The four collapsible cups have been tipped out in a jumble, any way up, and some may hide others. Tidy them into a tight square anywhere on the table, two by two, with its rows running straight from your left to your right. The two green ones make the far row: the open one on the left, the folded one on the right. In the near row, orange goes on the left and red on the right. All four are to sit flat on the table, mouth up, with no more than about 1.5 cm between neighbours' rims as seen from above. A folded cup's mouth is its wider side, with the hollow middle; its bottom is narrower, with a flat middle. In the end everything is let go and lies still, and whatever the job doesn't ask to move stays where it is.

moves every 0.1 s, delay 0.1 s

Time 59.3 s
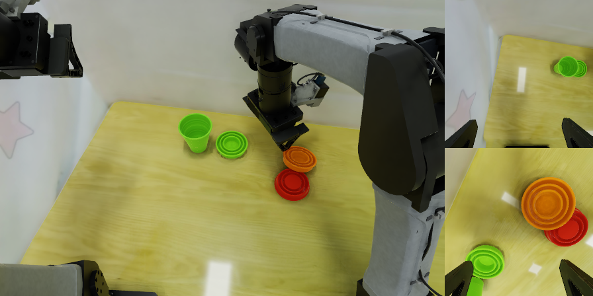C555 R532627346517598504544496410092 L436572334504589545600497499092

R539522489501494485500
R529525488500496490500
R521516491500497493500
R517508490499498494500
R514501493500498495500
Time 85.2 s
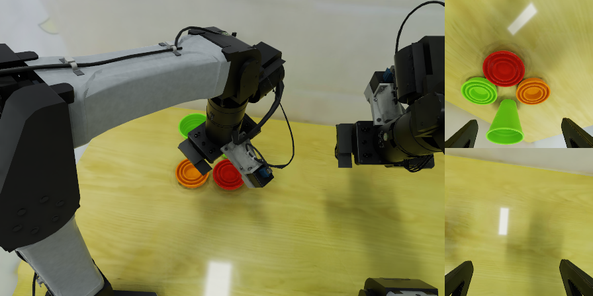C555 R562610322502590543600499496092 L496621329488598513426500433091

L498500498
hold
hold
hold
hold
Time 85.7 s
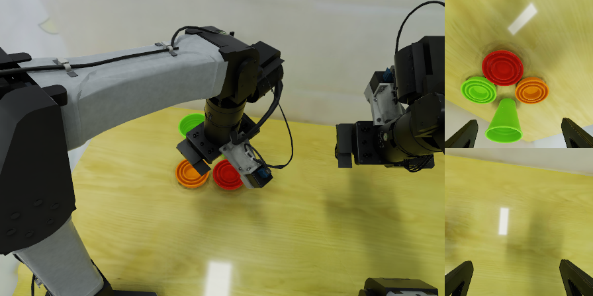C555 R562610322502590543600499496092 L496621328488598513426499433091

hold
hold
hold
hold
hold
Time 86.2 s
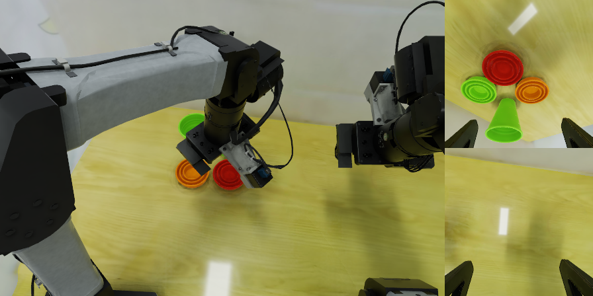C555 R562610322502590543600499496092 L496621328488598513426500433091

hold
hold
hold
hold
hold
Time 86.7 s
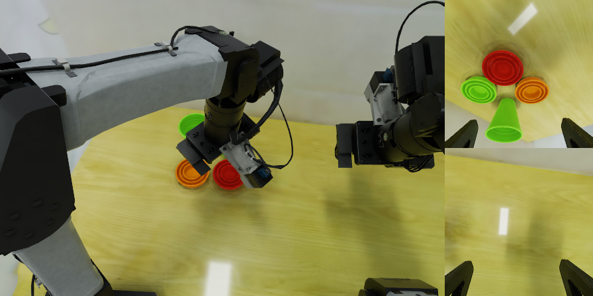C555 R562610322502590543600499496092 L496621328488598513426499433091

done
